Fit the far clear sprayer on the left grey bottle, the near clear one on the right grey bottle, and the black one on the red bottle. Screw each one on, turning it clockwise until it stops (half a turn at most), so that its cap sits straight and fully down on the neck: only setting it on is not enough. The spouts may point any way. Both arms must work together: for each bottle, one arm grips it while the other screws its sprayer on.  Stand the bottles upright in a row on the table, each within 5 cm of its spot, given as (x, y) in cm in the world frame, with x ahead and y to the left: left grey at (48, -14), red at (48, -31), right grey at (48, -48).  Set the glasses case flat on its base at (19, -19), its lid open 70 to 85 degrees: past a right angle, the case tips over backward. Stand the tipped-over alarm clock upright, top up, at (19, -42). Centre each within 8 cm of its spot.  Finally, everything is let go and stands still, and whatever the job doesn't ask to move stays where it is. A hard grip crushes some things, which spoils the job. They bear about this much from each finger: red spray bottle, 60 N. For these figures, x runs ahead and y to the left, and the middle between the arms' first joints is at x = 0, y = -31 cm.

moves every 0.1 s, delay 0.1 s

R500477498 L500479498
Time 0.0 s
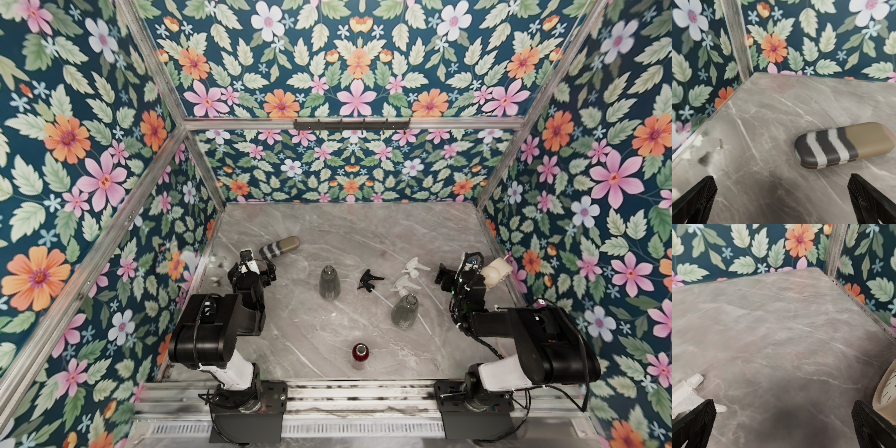C550 R598710370525539589596500473093 L429702377476525594597501524094

R499453495 L500457495
R494448497494497499500 L508445492499505501500
R490458501486495498500 L516450490496510501500
R490493498479495497500 L516484489489510502500
R486519493471492496493 L524511487483515503500
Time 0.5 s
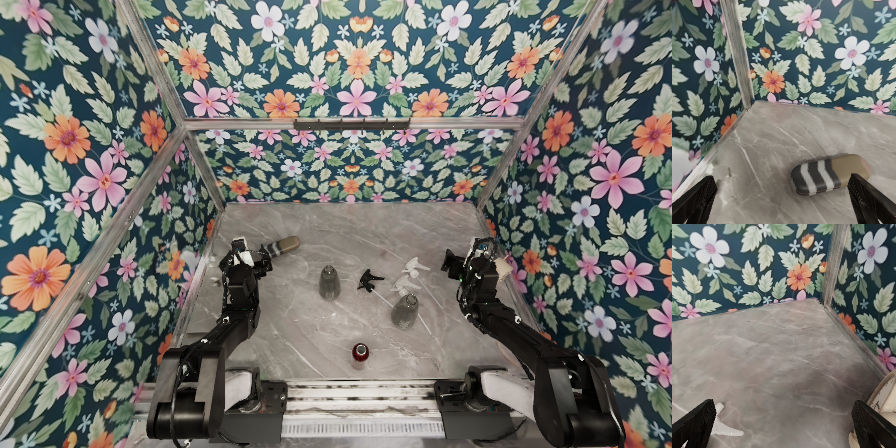C550 R598689372525535590597500474093 L430680374479517596598500521094

R484525491470491496493 L531520487482519504500
R480518497471489496492 L537515485485522504500
R479514499472489495500 L539507485489524504500
R479516498472488495494 L540504486491525503500
R480518496471488495500 L540503486492526503500
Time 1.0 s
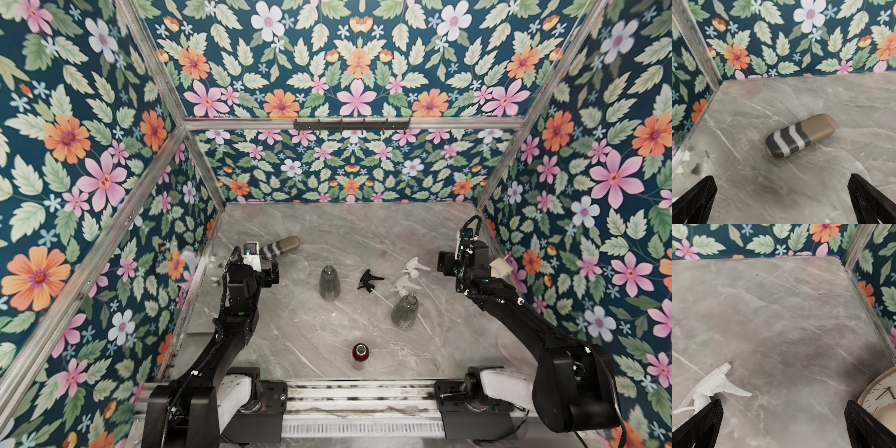C550 R592695372518562576598489486082 L440686368499535594600505499094

R481517495472488496495 L541502486493527502500
R480516495472488496500 L541500485494527502500
R480514495472488496494 L542499485495527501500
R480514494472488496500 L542498484496527501500
R480514493472488496494 L542498484496527500500
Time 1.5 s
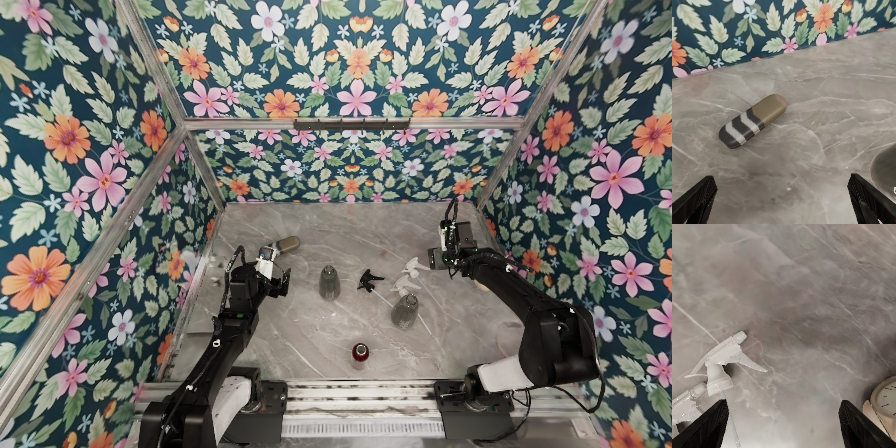C550 R585700375512583555598483504074 L453689362526545586595505469094

R481514491471489497500 L542497483497528499500
R481514490471489497494 L541496483497528498500
R482513489471489497500 L541497483498528498500
R482513487470489497494 L541498483498528498500
R483512486471489497500 L539498483498527497500
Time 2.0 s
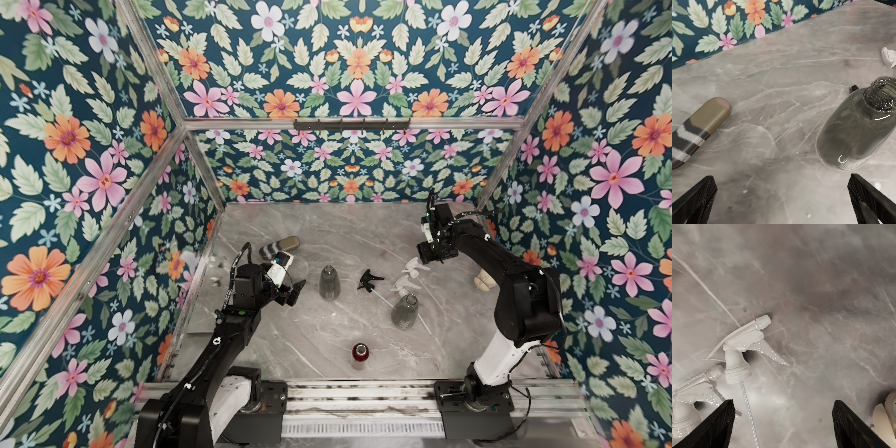C550 R578704377509595529596484522066 L467691356551550570581501441094

R488509484477492498500 L530495487499520497500
R490507482478493498500 L526493489501518497500
R491504482480493498500 L524493490501516497500
R490503487481494499500 L522493491501516497500
R491504486482494499500 L520493492501514497500
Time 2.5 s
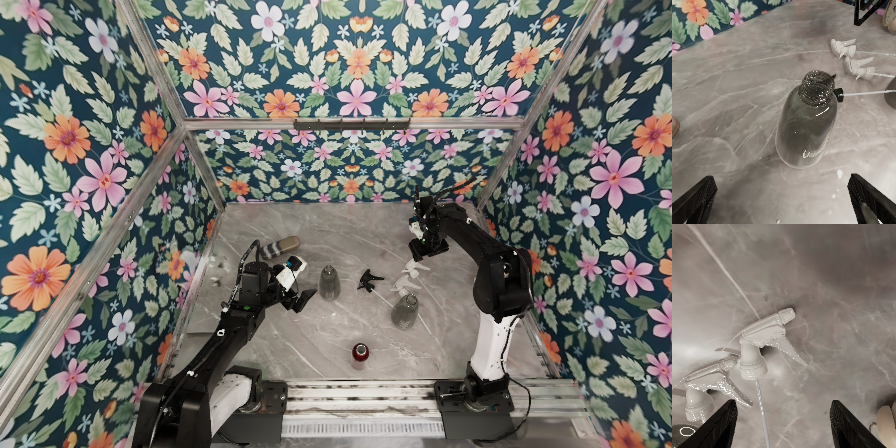C550 R573707379509599509594489533063 L476693351566551555566496425094

R494503484485496499500 L515492494502511497500
R494502484485496499493 L511491496502508498500
R493502485485495499493 L507491498503506498500
R491503488484495499500 L506491499503504499500
R491505487483495499500 L505492500502504499500
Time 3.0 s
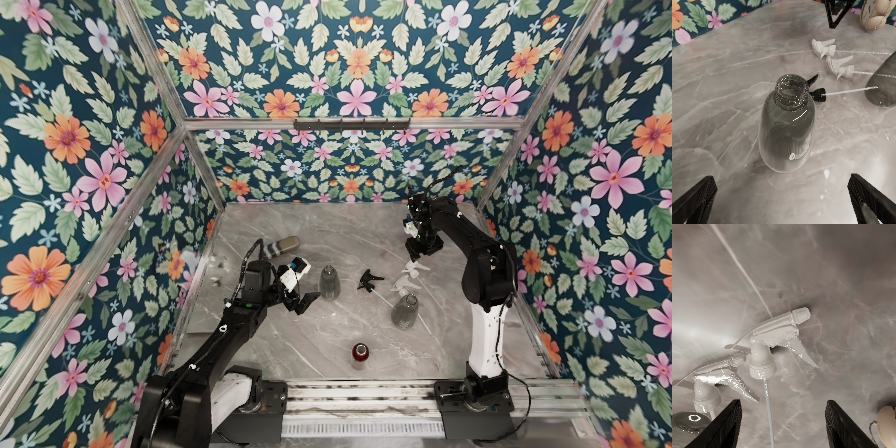C550 R571708379509600498592492538057 L479693349571550549559494420094

R493504485482495499500 L505492500502503499500
R496501483485496499500 L504492500502503499500
R498499481488497499500 L504492500502503499500
R499497481490498499500 L504492500502503499500
R499497484492498499500 L504492500502503499500
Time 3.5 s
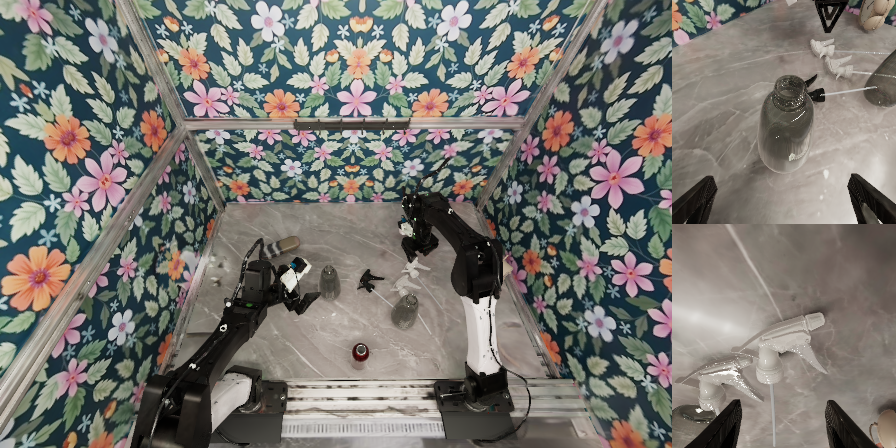C550 R569710379510599488591496541057 L479693349572550549559494419094

R498497486493498499500 L504492500502503499500
R498498488494498500500 L504492500502503499500
R498498488494499500500 L504493500502502499500
R499498488494499500500 L503496499
R499498488494499500500 L502499499
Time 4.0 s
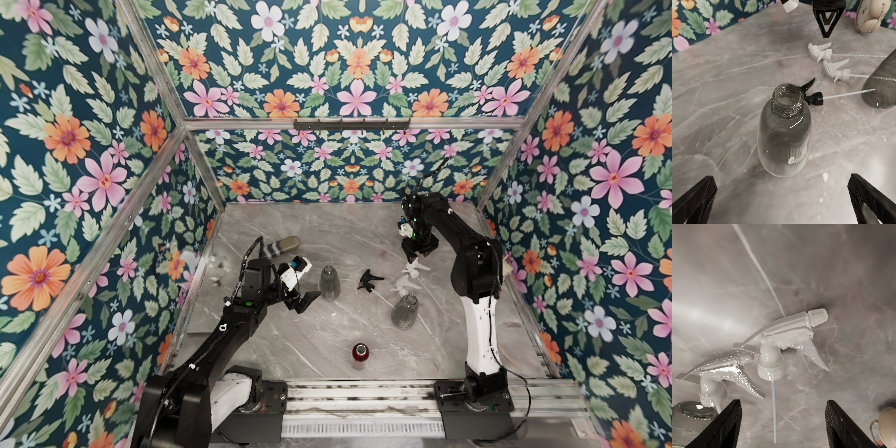C550 R569710379510599487591496542057 L480691350573549548558495418094

R499498488494499499500
R499498488494499499500
R499498488494499499500
R499498488494499499500
R499498488494499499500
R499498489494499500500
R500499492496499500500
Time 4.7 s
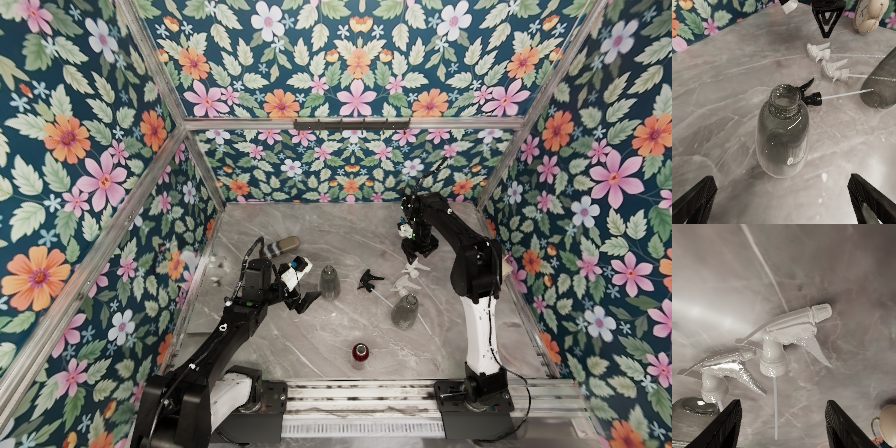C550 R568710377510598485591497542057 L480691349573549548557495418094

R500500495497499500500
R500501497
R500501497
R500501498
R500501498
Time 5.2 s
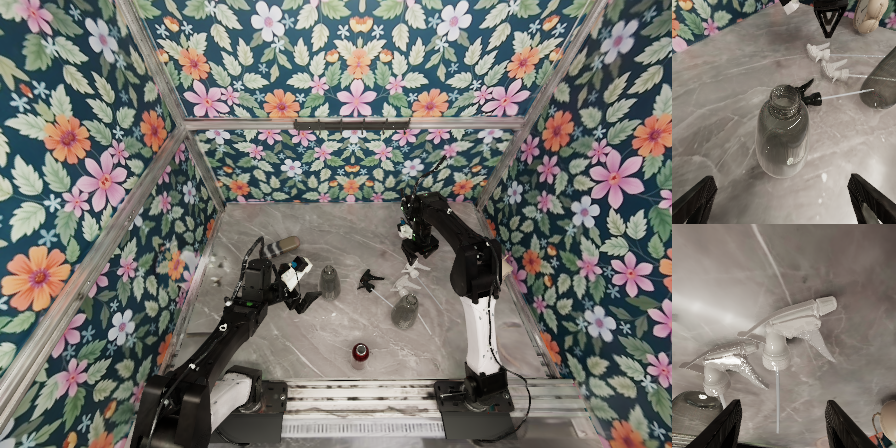C550 R568709376511598484590497543057 L480691349573549548557495418094

R500501498
hold
R500501498
hold
hold
hold
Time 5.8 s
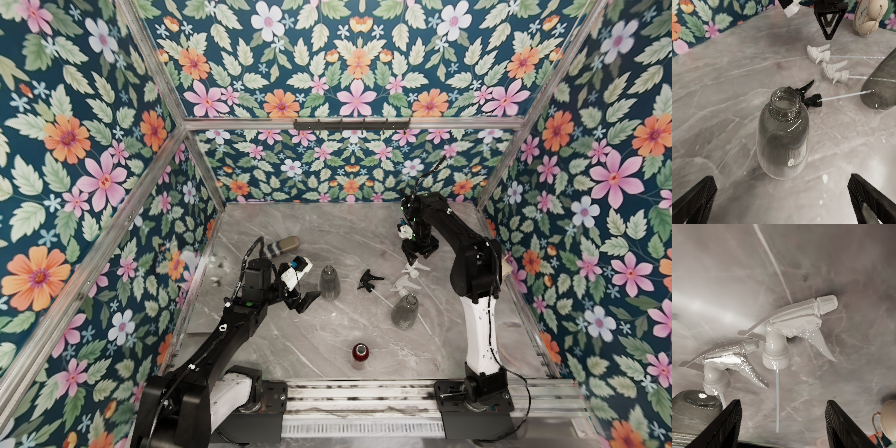C550 R569709376511598483590498543057 L480690350573548548557496418094

hold
hold
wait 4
R499511498497501499492
R498521496494500499492
R499528494493500498487
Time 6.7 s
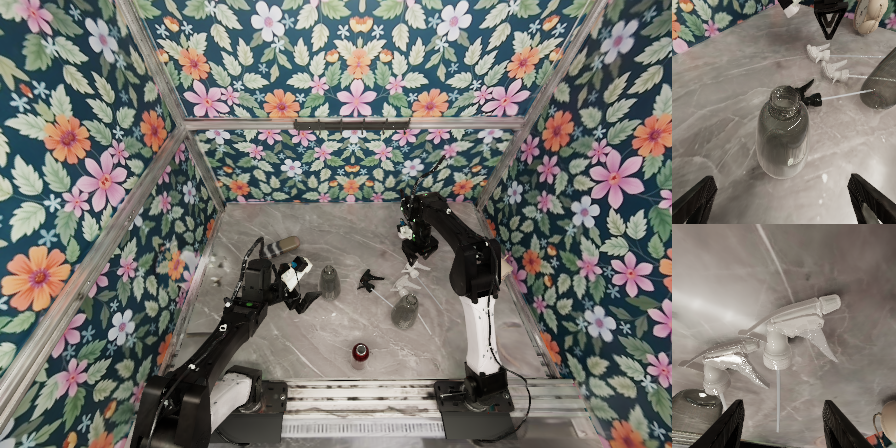C550 R568711375511598481590498543052 L480691349573548548557495418094

R499529494493501498491
R500524494496501498494 L509507506
R501522495 L519514512
R501521495 L525521518
R501520498 L523523523
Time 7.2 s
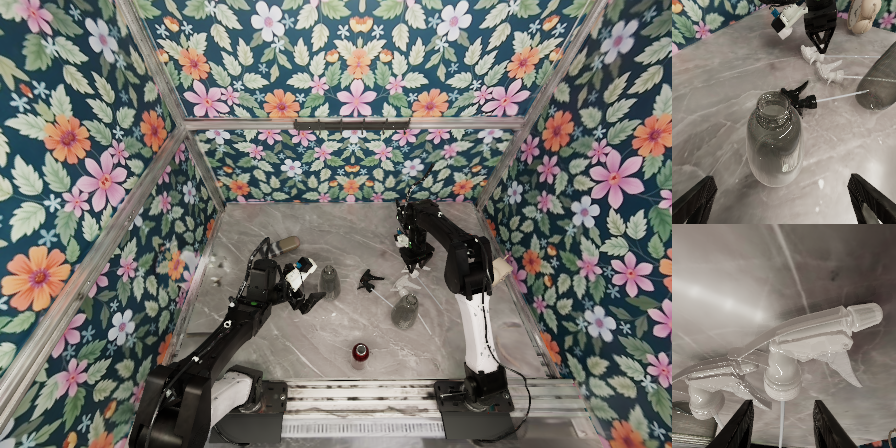C550 R568720373513595473590501544040 L485693350575549545554494416094

R501519499 L517515526502495500500
R501518500 L514510526504495500500
R502518499 L512506525504495499500
R502517500 L513504524505496499500
R502511501 L508497521505496499500
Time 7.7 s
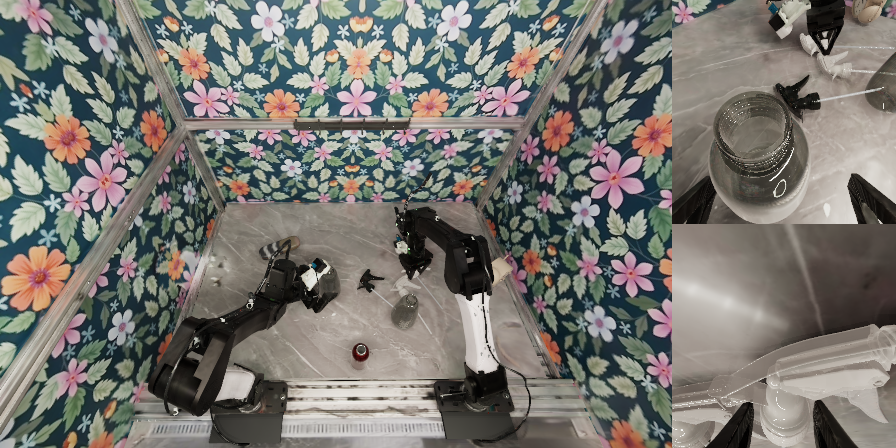C550 R569726371513595472590501544040 L493703354575551543554492416094

R502503502 L504490518505496499500
R501500503502501500492 L501487515505496499492
R501500503502501500492 L500489513504496500492
R501500503502501500484 L500491511503497500484
R501500503502501500484 L500491511503497500484
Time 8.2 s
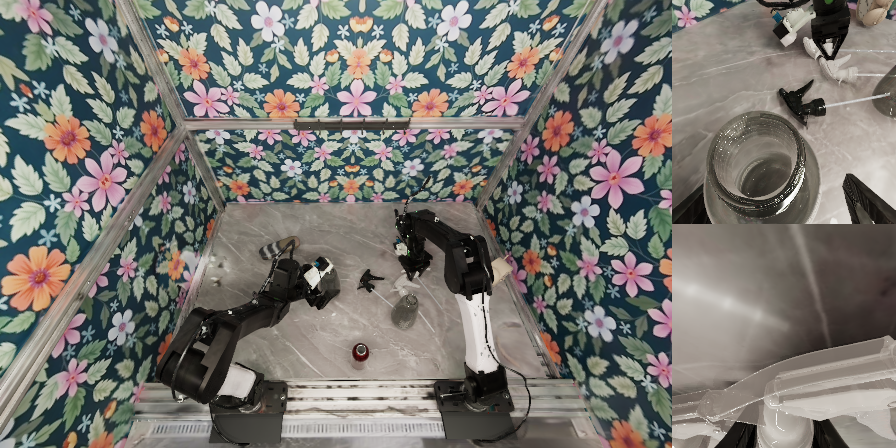C550 R569728370513595472590501544032 L494703356574549545555493417084

R501500503502501500484 L500491511502497500484
R501500502502501500492 L500492510502497500484
R501500502502501500492 L500492510502497500484
R501500502502501500492 L499493509502497500484
R501500502 L499493509502498500484
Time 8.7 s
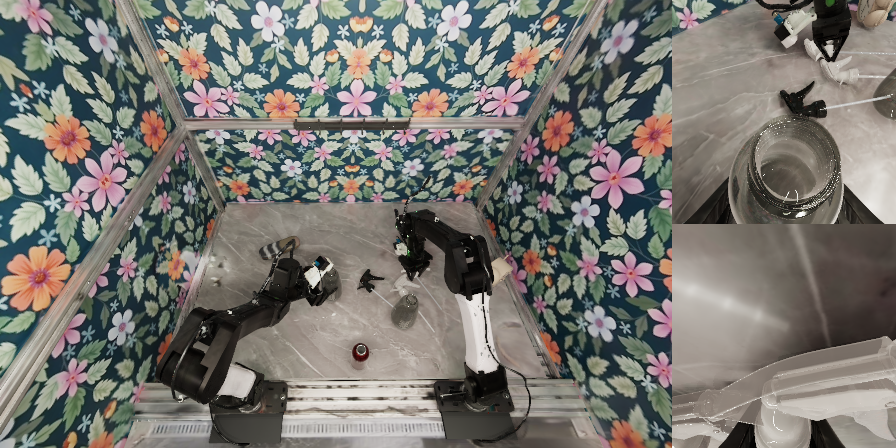C550 R569728370513595472590501544030 L495703357574549545555493417063

R501500502 L499494509502498500492
R501500502 L499493509502498500492
R505497504 L500493509502498500492
R509494506 L500493509502498500490
R513494508 L499494509502498500490
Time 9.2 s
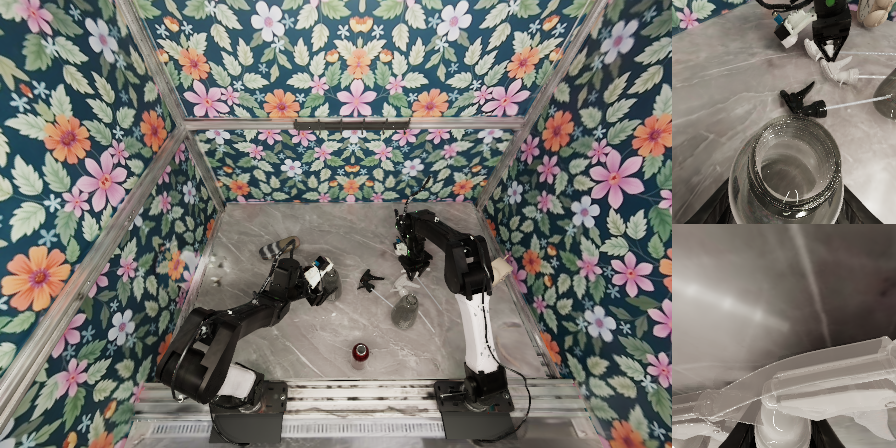C550 R569728370513595472590501544030 L495703357574549545555493417062

R517494510 L499493509502498500490
R514495509 L499493509502498500490
R508497506 L500493509502498500490
R502497503501498500514 L500494509502498500490
R501497501500498500514 L499493509502498500490
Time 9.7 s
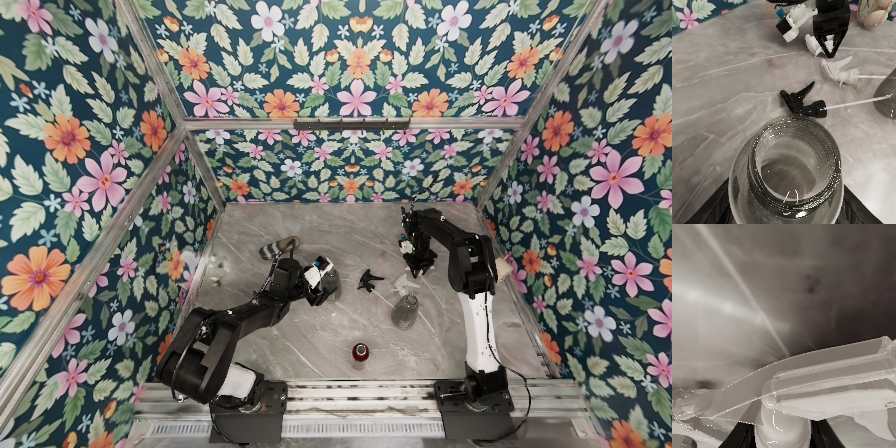C550 R573728372511596473591501541031 L495703357574549545555493417062

R501497501500498500511 L499493509502498500490
R501497500 L499493509502498500490
R502497500 L500493509502498500490
R502496500 L500493509502498500490
R500495503 L499495508
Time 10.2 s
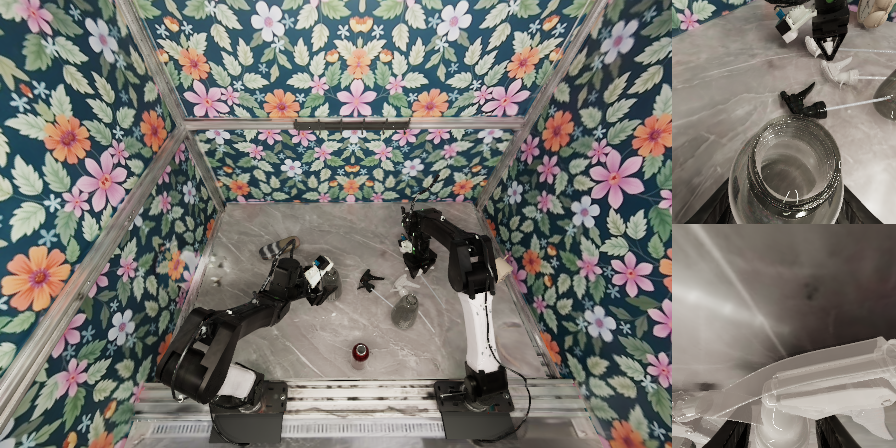C550 R573728373511596474591501542043 L495702357575549546555494417062

R498493507 L499497507
R496494511 L499497506
R495498509497498498500 L499497506
R497506500495498498500 L498497506
R499511493494498497500 L498497506
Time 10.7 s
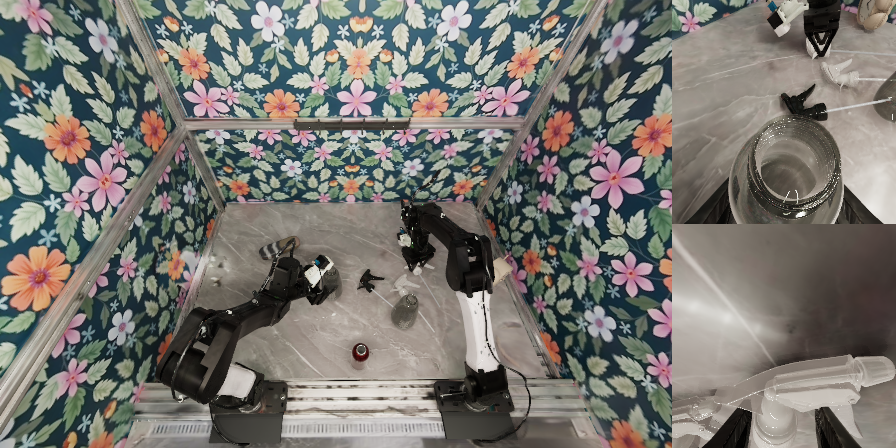C550 R571727379510597479591500542043 L495702357575548546555494417062

R501507490494498498500 L499497506
R502504490495499498500 L499497506
R502504490495499498492 L499497506
R502504490495499498492 L498497506
R503503491495499498484 L499497506
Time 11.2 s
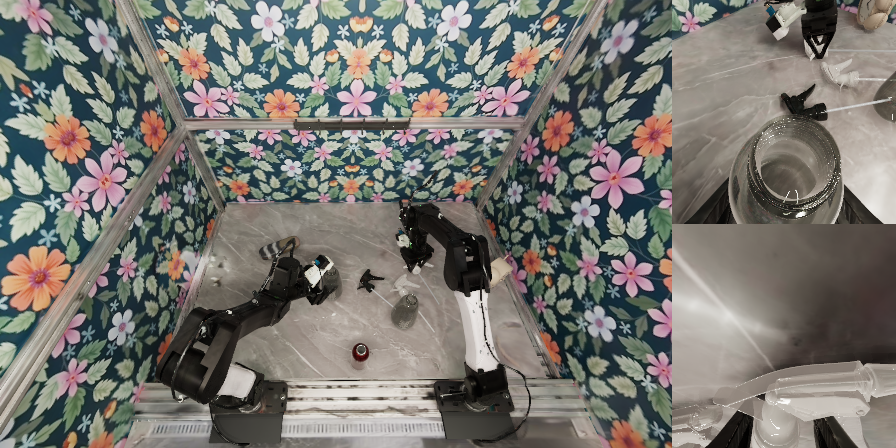C550 R571727379510597478591500542038 L495702357575548546555494417062

R502503491495499498484 L499497506
R502503491495499498484 L499497506
R502503491495499498492 L498497506
R502503491495499498492 L498497506
R503490490495499498492 L499489506
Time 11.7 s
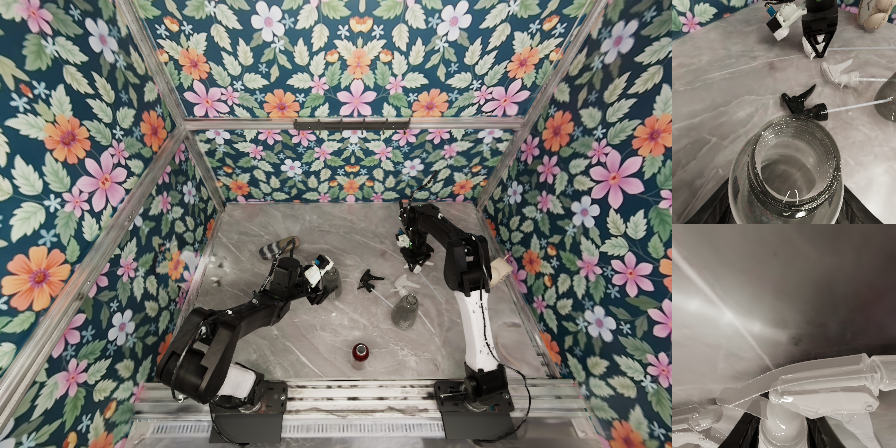C550 R571727379510597478591500542030 L495702357574548546555494417062

R503476489495499498490 L499481505
R502464491499499499490 L499474505
R501455494503499500490 L498472503
R501462495504499500490 L498483501
R500466498504499501490 L497495500498498502490
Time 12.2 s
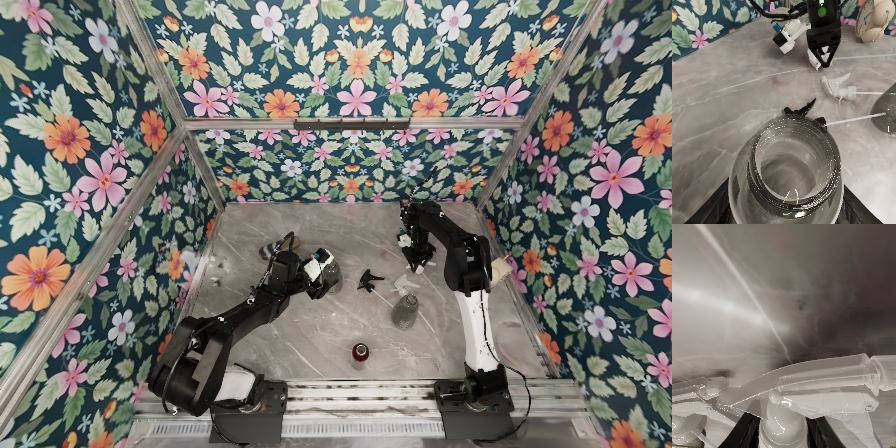C550 R571722376511596474591501542030 L495693359575546548555496417062

R499475499504499501490 L497503499497498502490
R499482500 L497503500498498502490
R499484501503499500490 L498501501
R500484501503499500490 L498500501
R499484501503499500490 L499499501
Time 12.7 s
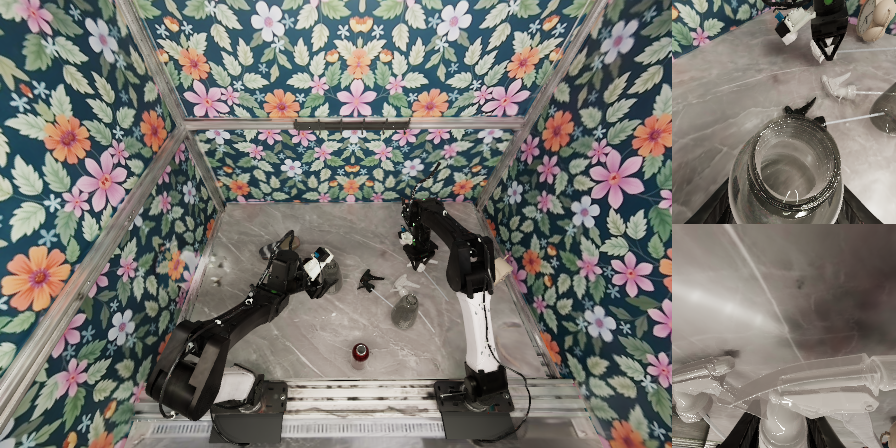C550 R571719376511596475591501542030 L495693358574548547556495417062

R499484501503499500490 L499499501
R499484501503499500490 L499499501
R499484502503499501490
R499484502504499501490
R499484502504499501490 L499498501
R499484502504499500490 L500498501
R499484502504499500490 L500497501
R499484502504499500490 L500497501
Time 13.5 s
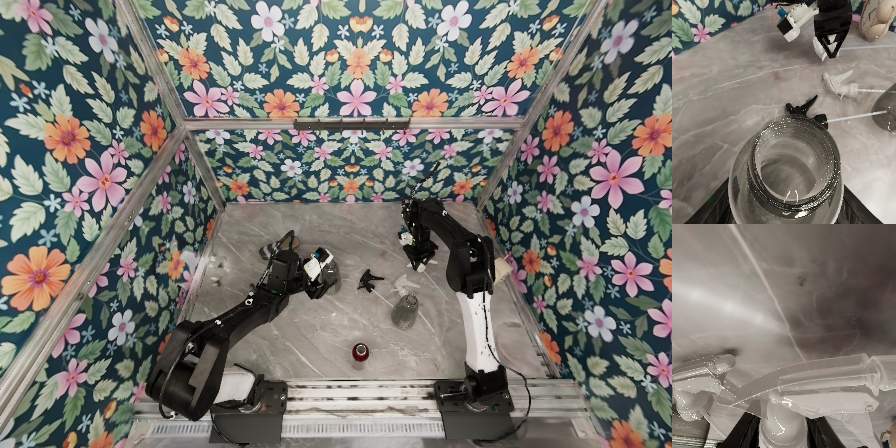C550 R571719375511596474591501542030 L494694358573549548557495418062

R499484503504499501490 L500496501
R499484502504499501490 L500497501
R500485502503499501490 L500497502
R500486502503499500490 L501497502
R500488502 L501497502
R500488502503499500490 L501497502
R500488502503499500490 L500497502
R500488502503499501490 L500497501
R500488502503499500490 L501497501
R500488502503499500490 L500498501
R500488502503499500490 L500498501
R490476503506498508490 L504499512500507500490
R480465504509497515490 L509500523500515500490
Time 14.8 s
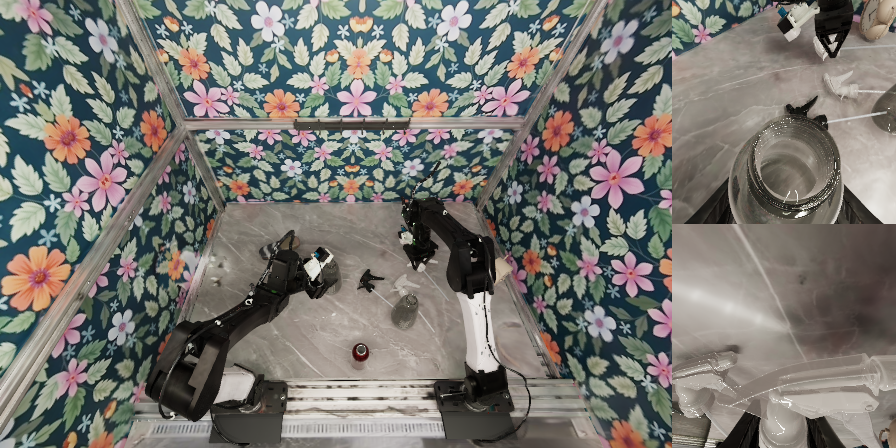C550 R571718375511596475590501543030 L495693359573549548557495418062

R472456505512496521490 L513502531500522500490
R466454504513495524490 L513507529500525500490
R464460504513494526490 L514509523499528500490
R462465504512493526490 L515509520499530499490
R461467506512492527490 L514512519498530499490
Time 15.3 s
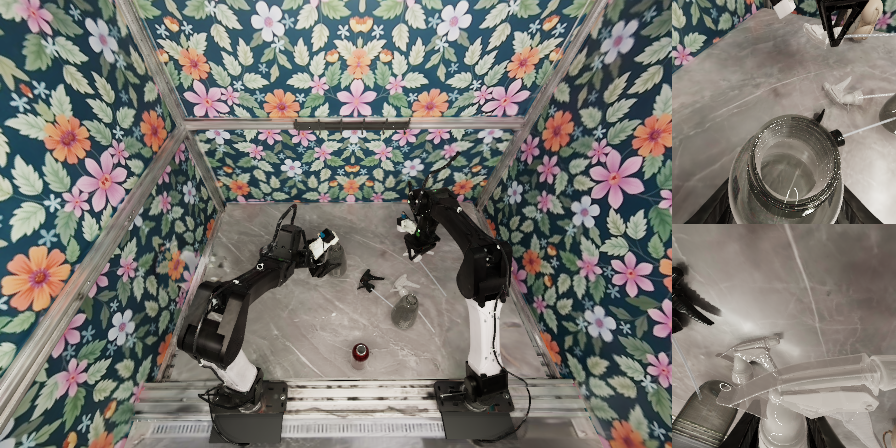C550 R563702376491599489587513547030 L500692374582548532538497408062

R461465507513491527490 L512517516497529499490
R461463507514490527490 L507525504496523499490
R461461507515490527490 L503531494495516499490
R460460507516489527490 L499534485494510499490
R460460508517488527490 L498531488495507498490
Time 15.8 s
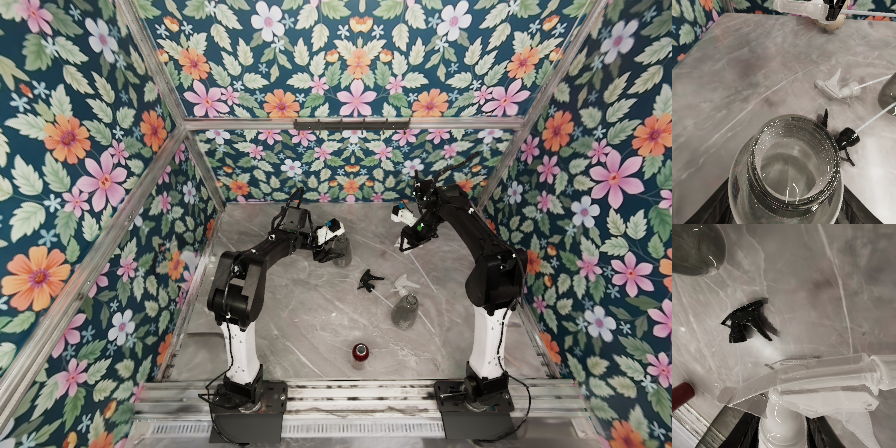C550 R553690377465594500577528557030 L504696383586549511514499401062

R461459508517487526490 L498523490496505498490
R461459508517486526490 L498518491496504498490
R462458508518486526490 L497512492496503498530
R462456507519485526490 L498509492496503498530
R463454506519485526490 L497508493496503498521
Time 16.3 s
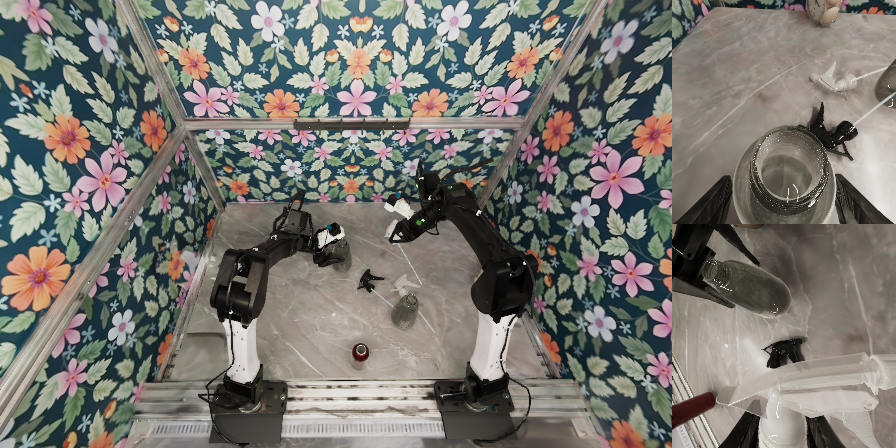C550 R542678378442581508561536571030 L504699382587549509511498401081

R463453506520484526490 L497507493496503498500
R463453506520484525490 L497509493497503491500
R464452505520483525490 L497511493498503484500
R465450505521483525490 L496514493498502479500
R466447505522482525490 L497515495498502476500
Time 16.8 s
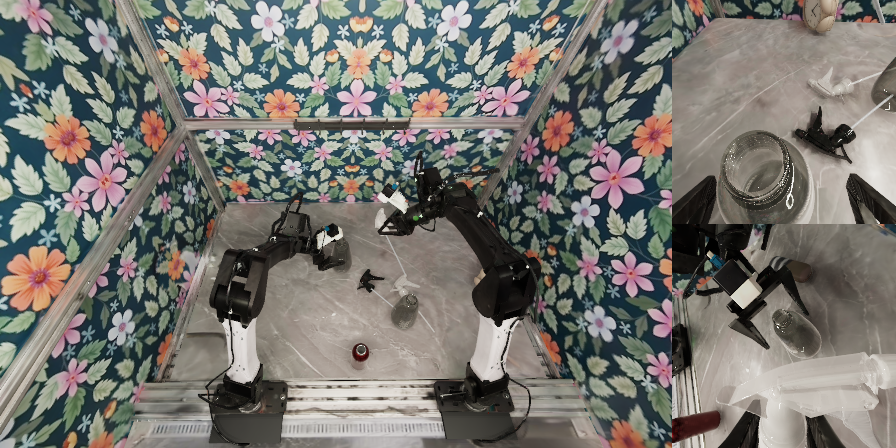C550 R531668379424564510540535584030 L504700382590543508510498401091

R466447506522482525490 L498512497500503474500
R466448505522481524490 L499508498502503473500
R467454506521481524490 L498504497503503473500
R468462506519480522490 L497500497505503473500
R469466506518480522490 L496495496505503480500
